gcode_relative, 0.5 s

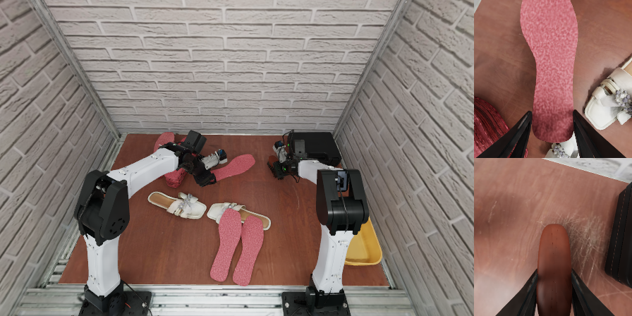R 513 -251 38, 57 22 -79, 36 -93 0, 43. L 425 46 96, 26 -37 -89, -89 -46 -7, 56. Camera -52 -57 802, 63 -1 -78, 0 -100 1

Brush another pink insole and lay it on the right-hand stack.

T1 G91 G1 X-0.4 Y0.7 Z-0.6 A0.0 B0.3 C0.2 S28.3
T2 G91 G1 X3.7 Y47.4 Z17.8 A1.4 B-5.6 C18.0 S45.9
